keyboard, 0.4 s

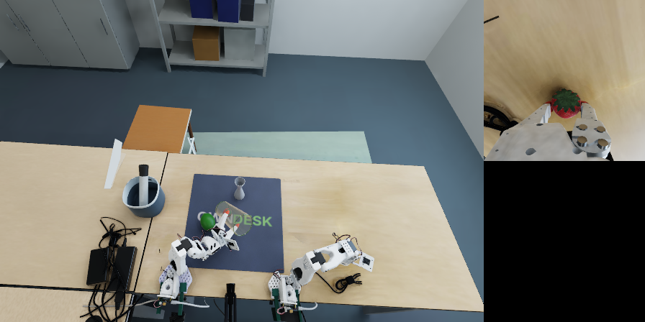R 393 950 216, 19 98 2, 41 -10 91, 30. L -2 898 319, 78 4 62, 30 85 -44, 71. Camera 971, 2 83 55, 100 -3 0

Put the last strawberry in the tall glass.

R> a15 r25 w20 i1 q2 l1 x30 L> x41
